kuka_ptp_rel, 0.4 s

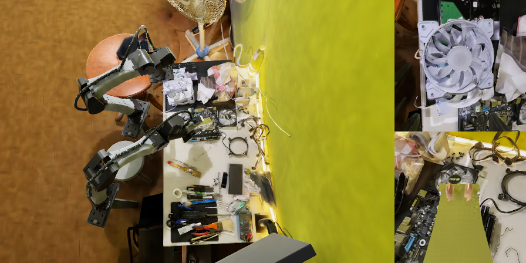R joints 57 115 79 1 12 11, 335 230 128, 61 57 -55, 66 -75 -4, 33. L joints 47 63 68 -76 -7 -64, 133 394 201, 12 32 -94, 91 33 23, 60. Camera 437 -119 1255, -9 28 -96, 96 29 0

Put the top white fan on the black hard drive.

R: PTP_REL {A1 1.18, A2 11.66, A3 -0.25, A4 24.33, A5 2.04, A6 -5.37}
R: GRIP(0.0)
L: PTP_REL {A1 -0.48, A2 0.11, A3 -0.07, A4 0.06, A5 -0.32, A6 -0.13}
L: GRIP(59.9)
